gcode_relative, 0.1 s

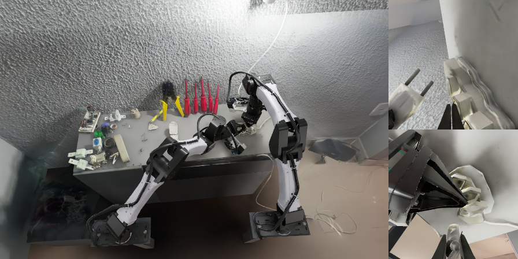R 420 -237 98, -11 0 -99, 84 -54 -9, 14. L 433 -219 43, 37 -88 -30, 6 34 -94, 0. Camera -113 31 996, 50 -2 -87, -5 -100 -1

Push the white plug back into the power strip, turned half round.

T1 G91 G1 X0.1 Y0.4 Z-0.2 A0.0 B0.0 C0.0 S0.0
